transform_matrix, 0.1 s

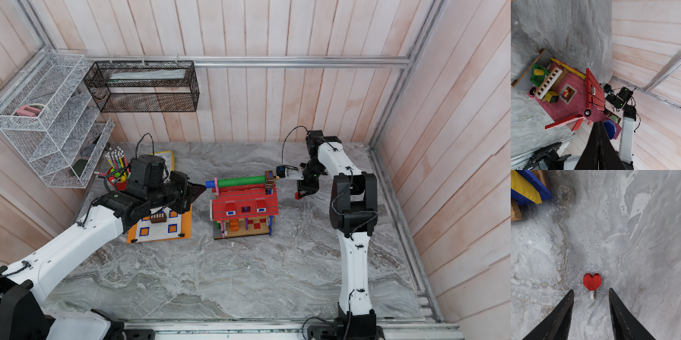R 467 -234 45, 3 24 -97, 99 -11 0, 44. L 346 85 229, 56 -62 -56, 57 -21 80, 3. Camera -124 -62 877, 64 -1 -77, -1 -100 0
right matrix: 0.109 0.994 0.032 0.467 0.964 -0.113 0.241 -0.234 0.243 0.005 -0.970 0.045; gripper: 0.044
left matrix: 0.607 0.568 0.556 0.346 0.759 -0.206 -0.618 0.085 -0.236 0.797 -0.556 0.229; gripper: 0.003

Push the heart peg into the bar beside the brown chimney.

left matrix: 0.606 0.558 0.567 0.349 0.758 -0.190 -0.624 0.084 -0.240 0.808 -0.538 0.238
